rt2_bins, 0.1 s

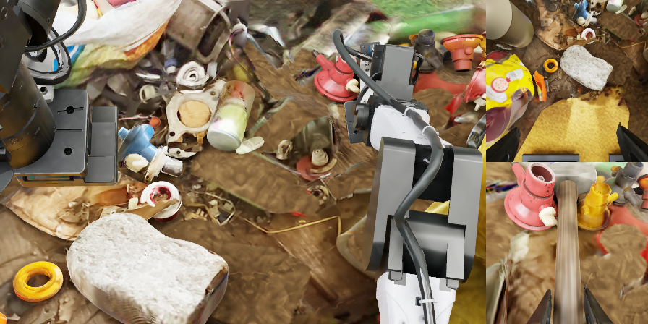R 680 -323 68, 76 -24 -61, -9 -96 27, 30. L 276 113 348, 48 -1 -88, 0 -100 1, 92. Camera -125 -2 735, 72 -10 -69, -7 -100 6

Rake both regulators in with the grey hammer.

0 123 131 129 132 128 128 255 128 128 128 128 128 128 0
